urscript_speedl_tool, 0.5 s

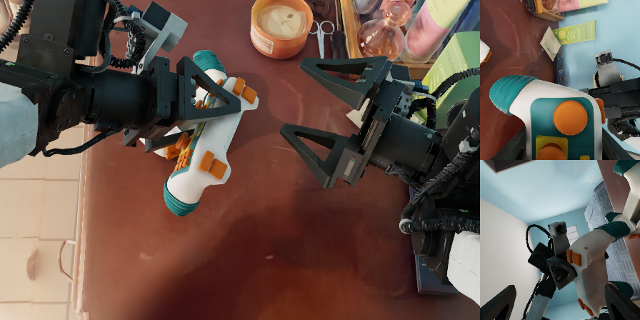R 100 500 317, -87 6 49, -8 96 -26, 89. L 11 544 323, 90 41 11, 42 -90 -12, 64. Camera 703, 6 89 44, 100 -7 0

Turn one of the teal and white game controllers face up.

speedl(in_tool([-0.003, 0.000, 0.001, 0.00, 0.00, 0.01]), a=5) # right
rq_move(12) # right
speedl(in_tool([-0.075, -0.022, 0.005, 0.33, -0.17, 0.59]), a=5) # left
rq_move(125) # left
